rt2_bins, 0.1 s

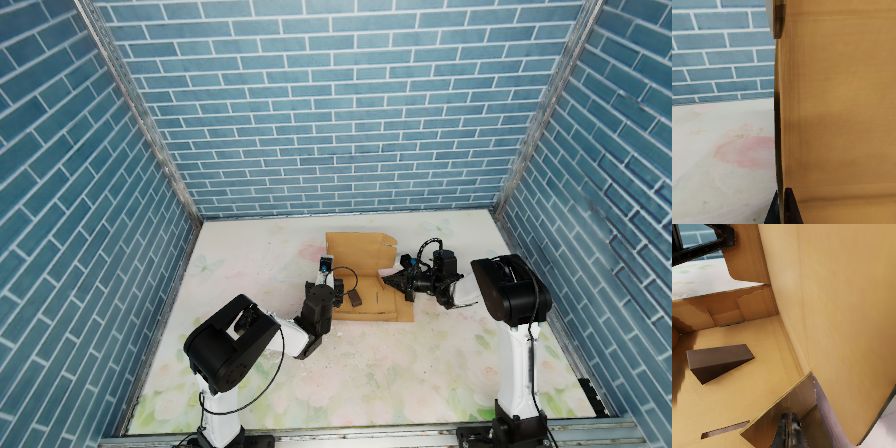R 423 -100 37, 29 92 -25, 95 -30 -1, 0. L 411 74 118, 98 -12 -17, -12 -99 0, 2. Camera -115 43 857, 69 0 -72, -3 -100 -3

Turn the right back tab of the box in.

0 123 123 124 122 127 133 255 128 128 128 128 128 127 255
